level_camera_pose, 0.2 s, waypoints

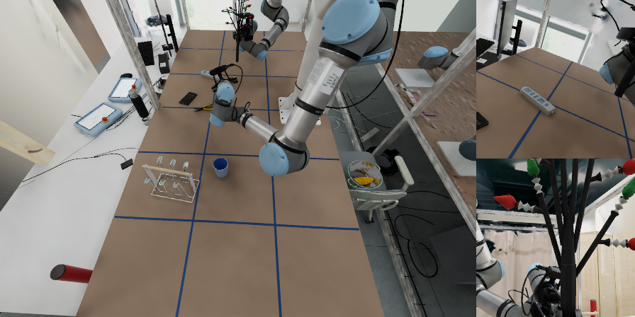R 1 584 1223, -30 -17 -94, -95 1 30, 15. L -79 704 1001, -8 43 90, 93 -29 22, 56. Camera 1006, 0 82 57, 100 0 0
R500646556470483406405501530015 L480676500492543590593471522056

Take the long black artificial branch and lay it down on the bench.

R500646536470483406405501530000 L490664505515526595599488488057
